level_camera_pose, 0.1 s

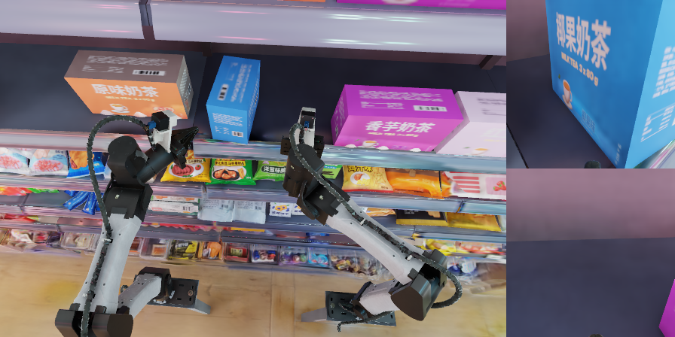R 140 570 460, 21 1 98, 98 -5 -21, 0. L -145 576 436, 68 4 74, 74 -5 -67, 0. Camera 894, 1 87 49, 100 -1 0
R535643365521501598598495479000 L464644359568504574574495433000

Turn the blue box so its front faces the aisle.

R522643371492502600600499508000 L465642365568501573573495432000
